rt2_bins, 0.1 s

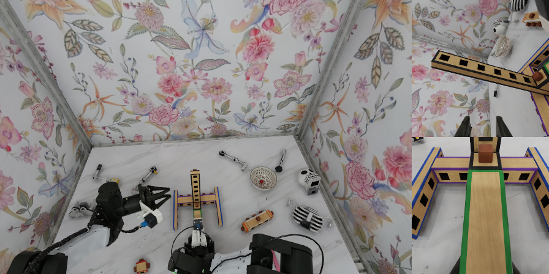R 245 1 30, 86 3 -50, 2 -100 -2, 31. L 329 100 193, 33 -94 -10, -33 -1 -94, 27. Camera -60 -28 866, 70 -3 -72, -6 -100 -2

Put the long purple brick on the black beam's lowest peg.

0 128 128 128 128 128 128 255 128 128 128 128 128 128 178
